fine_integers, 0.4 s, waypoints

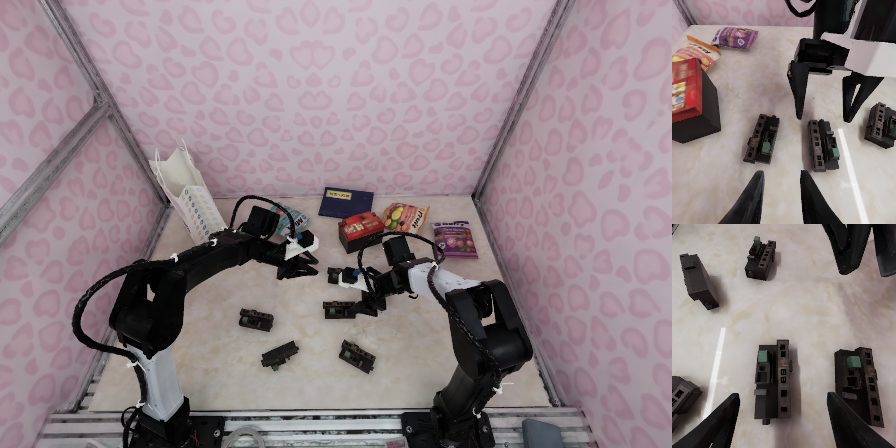R 301 -98 75, 6 76 -65, 100 -2 7, 73. L 364 3 128, -1 -84 -54, -100 0 2, 31. Camera -121 -61 880, 65 0 -76, -1 -100 -1
30064,-9849,7534,-17169,-17369,-8636,7291,36425,268,12797,16204,-16003,8700,3131

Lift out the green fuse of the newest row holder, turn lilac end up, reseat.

28751,-9868,7623,-16924,-16841,-8013,7324,36423,266,12806,16203,-16010,8700,3194
